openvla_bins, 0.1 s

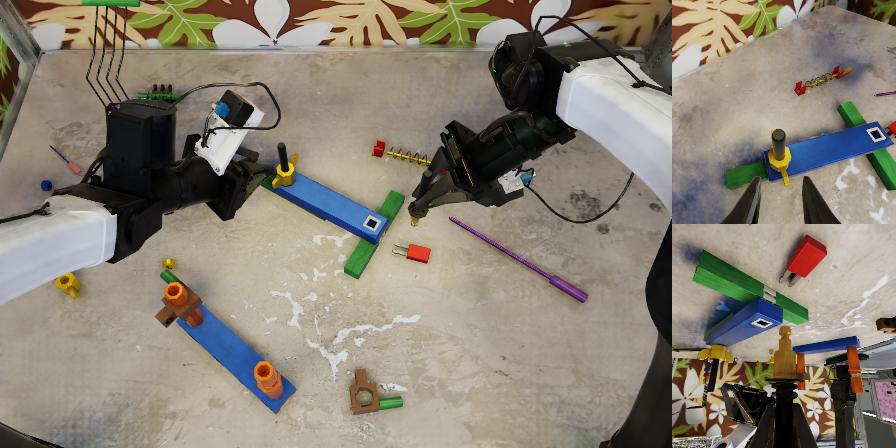R 111 -34 677, -69 47 55, 22 86 -46, 12. L -105 -79 721, 63 -25 73, 68 63 -37, 29. Camera 720, -1 -48 -88

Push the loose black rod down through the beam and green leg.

128 128 128 128 128 128 0 129 128 129 128 128 128 82
